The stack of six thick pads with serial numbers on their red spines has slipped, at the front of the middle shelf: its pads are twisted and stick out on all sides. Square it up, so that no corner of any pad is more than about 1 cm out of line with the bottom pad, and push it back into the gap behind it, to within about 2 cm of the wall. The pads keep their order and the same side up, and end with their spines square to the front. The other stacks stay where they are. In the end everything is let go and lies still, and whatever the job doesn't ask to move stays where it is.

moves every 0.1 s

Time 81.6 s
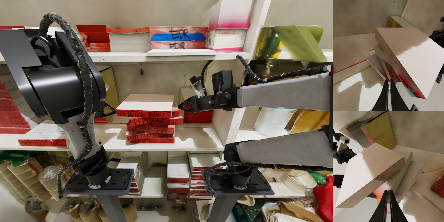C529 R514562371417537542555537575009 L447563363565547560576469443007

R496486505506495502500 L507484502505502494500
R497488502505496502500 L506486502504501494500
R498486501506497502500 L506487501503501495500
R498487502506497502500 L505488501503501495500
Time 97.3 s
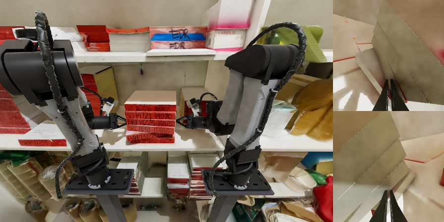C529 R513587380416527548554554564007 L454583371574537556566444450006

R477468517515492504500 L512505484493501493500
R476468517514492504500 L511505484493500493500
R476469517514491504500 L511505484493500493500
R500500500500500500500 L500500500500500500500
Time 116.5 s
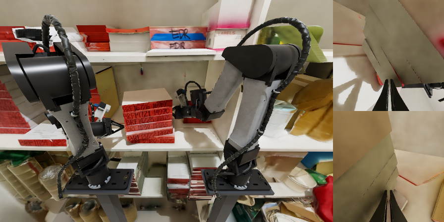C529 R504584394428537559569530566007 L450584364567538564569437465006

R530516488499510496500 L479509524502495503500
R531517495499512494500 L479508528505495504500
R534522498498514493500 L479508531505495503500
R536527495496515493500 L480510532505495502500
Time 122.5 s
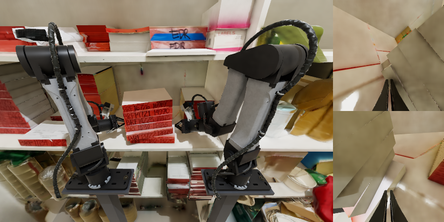C529 R513595382434545560575532558008 L446592386567529568565433464006

R530532521491521488500
R521529517491516490500
R515521516494512492500
R510514514496509494500
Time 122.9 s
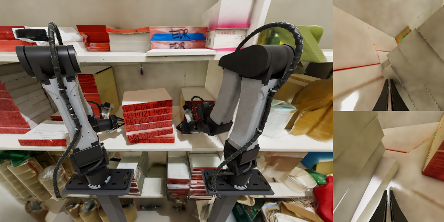C529 R515600384439552560579532552008 L446592386567529568565433464006

R507511513497508495500
R506509511498506496500
R506508510498506497500
R507507509499506497500
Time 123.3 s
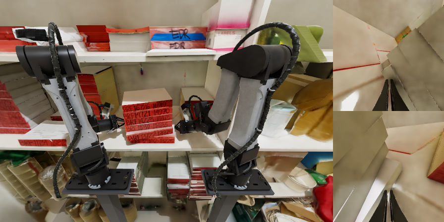C529 R512600384438552559578532554008 L446592386567529568565433464006

R504506508499504498500
R502505508499503499500
R499503507499502499500
R497502507500501500500
R497502507
R497502507
R497502507
R497502507
R497502507
R497502507
R497502507
R497502507
R497502507 L502497498501502499500
R497502507 L506495498502504499500
R497502507 L509493498503506498500
R497502507 L511491498504507497500
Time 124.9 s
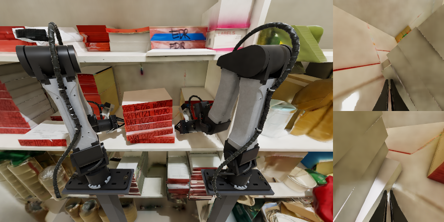C529 R512600384438552559578532554008 L447592386568529567565434463006

R497502507 L516489500504509496500
R497502507 L521487502504511496500
R497502507 L524487505504512496500
R497502507 L527488507504512497500
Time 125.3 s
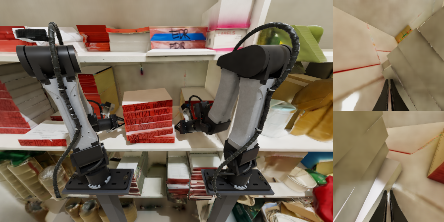C529 R512600384438552559578532554008 L447592387568530567566434463006

R497502507 L528488507504513496500
R497502507 L529488504503513496500
R497502507 L532488503503514495500
R497502507 L533488506503514496500
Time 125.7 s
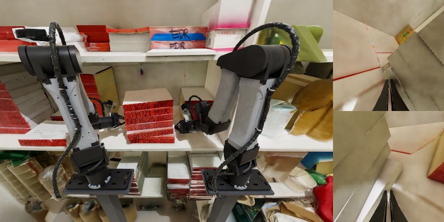C529 R512600384438552559578532554008 L448591390568532566567437461006

R497502507 L531488502503514496500
R497502507 L533489501502513495500
R497502507 L536491500501514495500
R497502507 L537490500502514495500
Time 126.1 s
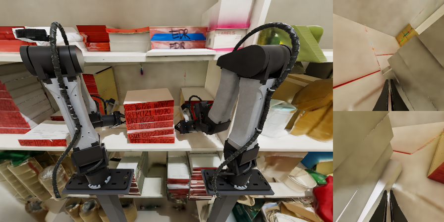C529 R512600384438552559578532554008 L449591392568533565568438460006

R497502507 L543490500502516495500
R497502507 L542489503502515496500
R497502507 L549488503503517496500
R497502507 L548487506504516497500
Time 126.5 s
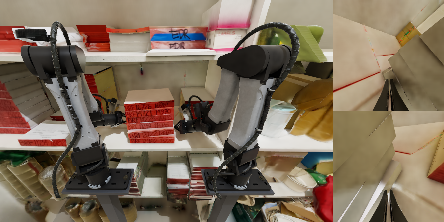C529 R512600384438552559578532554008 L450592393568535564569439460006

R497502507 L550488502503516495500
R497502507 L547488504504515496500
R497502507 L539490496502514493500
R497502507 L544489495502516492500
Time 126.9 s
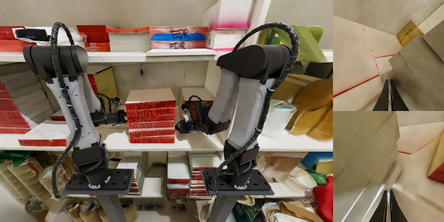C529 R512600384438552559578532554008 L453592396567537564571442460006

R497502507 L540489497503514493500
R497502507 L538490494502515492500
R497502507 L500500500500500500500
R497502507 L500500500
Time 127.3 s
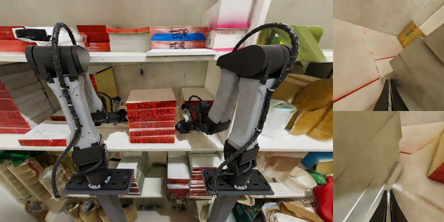C529 R512600384438552559578532554008 L453591397566537565572443460006

R497502507
R497502507 L502500499
R497502507 L502500499
R497502507 L502500499
R497502507 L502500499
R497502507 L502500499
R497502507
R497502507
R497502507
R497502507
R497502507
R497502507
R497502507
R497502507
R497502507
R513503510500508498500 L496499500500499500500
R528505512501515495500 L491498502501497501500
R528505512501515495500 L491498502501497501500
R529501505499512500500 L492500495498496498500
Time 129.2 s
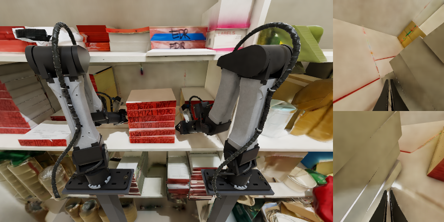C529 R513601383438552559578532553008 L453592397566537565572443460006

R528495500498508504500 L493502488494495496500
R526491495496504508500 L494502488494495496500
R520492489494500510500 L495500492496496498500
R512497484491496511500 L495496497499497500500
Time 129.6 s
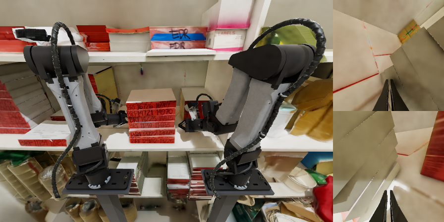C529 R517595381431545557572541556008 L453593395567539564570439463006

R506501479489493511500 L495496499
R501501478488491513500 L496496499
R500500478488491513500 L496496500
R503502485490495509500 L496496500
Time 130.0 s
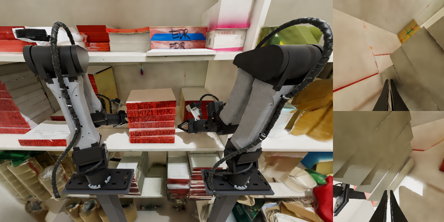C529 R514592374417536542556555563008 L453593394567539564570439464006

R501507493492498504500 L496496500
R500510500493501500500 L496496500501498500500
R499510505495502498500 L498497500
R500506509498503498500
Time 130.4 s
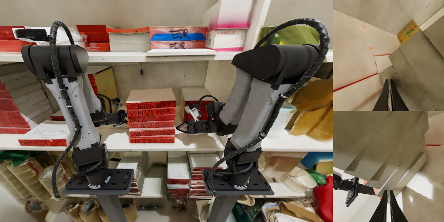C529 R512591370412534534548559565008 L453592394566539564570439464006

R501504512500503497500 L499499500
R503503513501504497500
R501501513502503498500 L500499500
R499498513503502499500
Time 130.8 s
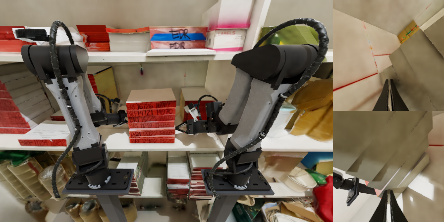C529 R511591370412533533547560565008 L453592394566539564570438465006

R497497513503501499500
R497497514503501499500
R498497514503501499500
R498497514503501499500
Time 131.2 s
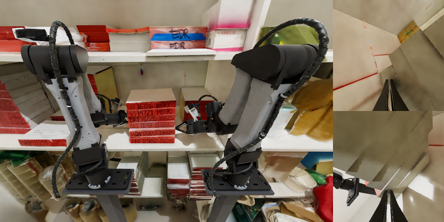C529 R511591370412533533547560565008 L453592394566538564570438465006

R498497514503501499500
R498497514503501499500
R498497514503502499500
R498497513503502499500
R498497513503502499500
R498497514503502499500
R498497514503502499500
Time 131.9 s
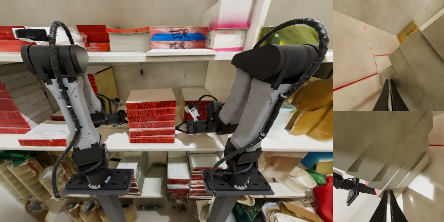C529 R511591370412533533547560565008 L453592394566538565571439464006

R498497514503502499500 L504499498501503499500
R498497514503502499500 L510498496501505498500
R498497514503502499500 L515496495501508497500
R498497514503502499500 L518495493502509495500
R498497513503502499500 L524493494503512495500
R498497514503502499500 L528492495503514495500
R498497514503502499500 L532491496504515495500
R498497514503502499500 L532491496504515495500
R498497514503502499500 L533490497505516496500
R498497514503502499500 L534489497504517496500
R498497514503502499500 L534489496504517495500
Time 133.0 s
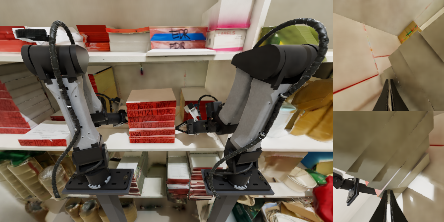C529 R511591370412533533547560565008 L454592395565539566572441463006

R498497514503502499500 L534488497504517496500
R498497514503502499500 L536488496504518495500
R498497513503502499500 L535488495504518495500
R498497513503502499500 L535488494504518494500
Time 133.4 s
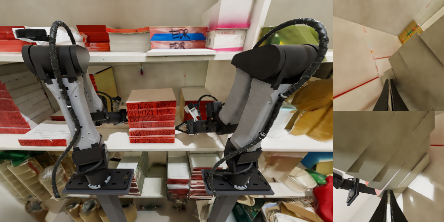C529 R511591370412533533547560565008 L454591396564539566573444462006

R498497513503502499500 L534488492503518493500
R498497513503502499500 L533488491503518493500
R498497514503502499500 L533488491503518493500
R498497513503502499500 L500500500500500500500
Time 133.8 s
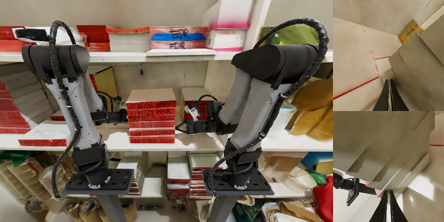C529 R511591370412533533547560565008 L454591397565540565573444461006

R498497513503502499500
R498497513503502499500
R498497514503502499500 L502500499
R498497514503502499500 L502500499
R498497513503502499500 L502500499
R498497513503502499500 L502500500
R498497514503502499500 L502500500
R498497513503502499500 L502500500
R498497513503502499500 L502500500
R498497513503502499500
R498497514503502499500
R498497514503502499500
R498497513503502499500
R498497514503502499500
R498497513503502499500
R498497514503502499500
R498497514503502499500
R503499514502504498500 L498501499500499501500
R507501514502507498500 L494502499499498501500
R510503514501508498500 L492503499499497501500
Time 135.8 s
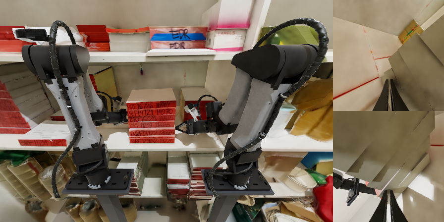C529 R511591370412533533547560565008 L454591397564540565573444462006

R512504514500509497500 L490503499499496501500
R514505513500511497500 L488504499498495502500
R517507513499512497500 L486505499498494502500
R519508513499513496500 L485505499498493502500
R519509513498513496500 L485505499498493502500
R517509513498513496500 L485505499497493502500
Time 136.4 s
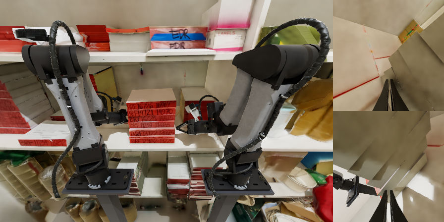C529 R512591370412533535548560565008 L454592396564540566573444462006

R516509513498512495500 L485505500498494502500
R515509513498511495500 L485504500498494502500
R515509514498511495500 L485504500498494502500
R515511513498511495500 L486504500498494502500
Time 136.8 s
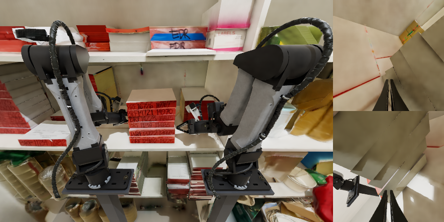C529 R513590370412532536548559565008 L452592396563540567574444463006

R515512513497511495500 L489504500498495502500
R513511511497510495500 L493504499498497502500
R509510508497508496500 L496502499
R506508505498506497500 L498501499
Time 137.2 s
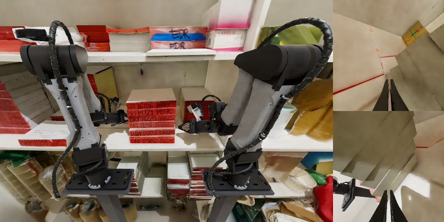C529 R515592372416535541554558561008 L450593396560542568576444467006

R504506503498504498500
R502503501
hold
hold
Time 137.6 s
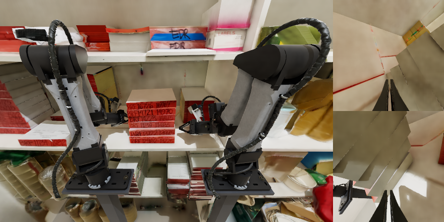C529 R516593373418537543557559558008 L450593396560542568577445467006

hold
hold
R497487491501499499540 L499493497503500500500
R495475482500500497540 L498486493506500499500
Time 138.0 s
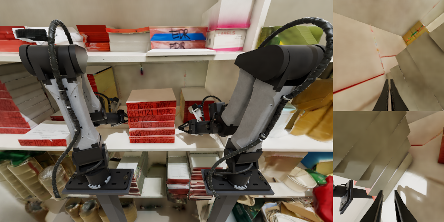C529 R517591372418537544558558558036 L450592396559542569577445467006

R495473482500500497540 L498485493506501499500
R495484478496506493527 L496484491507500499500
R498503476488514489519 L494484489507500499500
R497508475487519487506 L492485485507499499500
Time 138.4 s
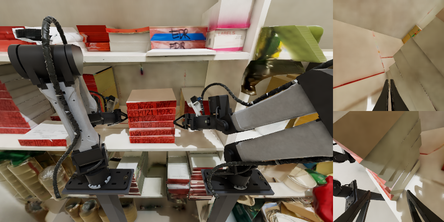C529 R513580366421537549561551561073 L446588393556538573579448467006

R500505479490523485500 L492483485507499499500
R503511485490527484500 L494485484507499498500
R506511491492530482500 L495486483506500498500
R506501500500533483500 L495487483506500498500
